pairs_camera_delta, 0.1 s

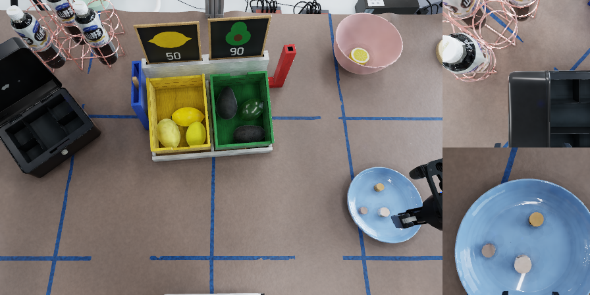R 446 168 691, -1 32 95, 97 -24 9, 48. L -539 -214 635, -1 33 95, 65 72 -24, 65. Camera 786, 2 -33 -95

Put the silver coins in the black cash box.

R: position x=-6 y=-4 z=+20 rotation rx=-0.4 ry=-0.3 rz=+0.1 grip=-7 | L: position x=+7 y=+26 z=-27 rotation rx=+0.9 ry=-0.9 rz=+0.4 grip=-19
